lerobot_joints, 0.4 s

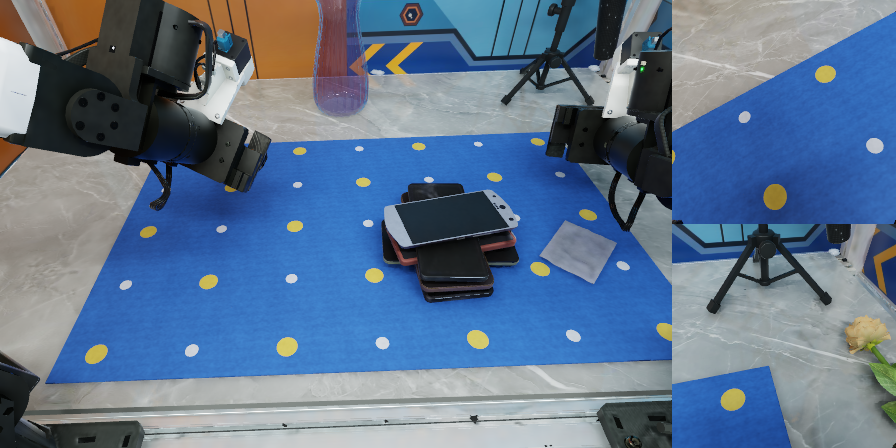R joints 2 91 20 50 17 4, 379 -339 85, 90 -25 -35, -25 -97 5, 94. L joints -29 77 35 1 -13 8, 337 159 104, 76 -17 -63, -40 -88 -24, 94. Camera -108 26 392, 72 0 -70, -3 -100 -3
{"right_j1.pos": 2.3, "right_j2.pos": 91.4, "right_j3.pos": 19.8, "right_j4.pos": 49.9, "right_j5.pos": 16.9, "right_j6.pos": 3.5, "right_grip.pos": 100, "left_j1.pos": -29.3, "left_j2.pos": 76.7, "left_j3.pos": 34.9, "left_j4.pos": 1.3, "left_j5.pos": -12.6, "left_j6.pos": 7.8, "left_grip.pos": 100}

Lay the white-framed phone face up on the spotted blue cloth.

{"right_j1.pos": 2.3, "right_j2.pos": 91.4, "right_j3.pos": 19.8, "right_j4.pos": 49.9, "right_j5.pos": 16.9, "right_j6.pos": 3.5, "right_grip.pos": 100, "left_j1.pos": -38.0, "left_j2.pos": 80.5, "left_j3.pos": 47.1, "left_j4.pos": -16.3, "left_j5.pos": -13.1, "left_j6.pos": 9.3, "left_grip.pos": 100}
